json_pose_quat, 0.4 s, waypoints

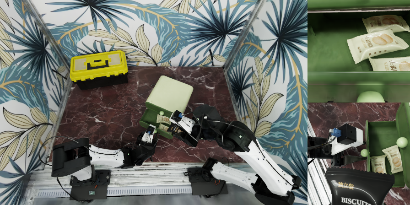R 135 -128 300, 31 59 -75, 88 -47 -1, 38. L 203 -18 100, 84 -39 -39, -44 -90 -4, 44. Camera -111 -10 962, 50 -2 -86, -3 -100 1
{"right": {"position": [0.135, -0.128, 0.300], "rotation": [0.185, -0.802, -0.481, -0.303], "gripper": 0.038}, "left": {"position": [0.203, -0.018, 0.100], "rotation": [0.108, 0.810, -0.197, 0.542], "gripper": 0.044}}

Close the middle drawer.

{"right": {"position": [0.138, -0.125, 0.304], "rotation": [0.187, -0.797, -0.487, -0.305], "gripper": 0.035}, "left": {"position": [0.242, -0.050, 0.115], "rotation": [0.135, 0.798, -0.197, 0.553], "gripper": 0.043}}
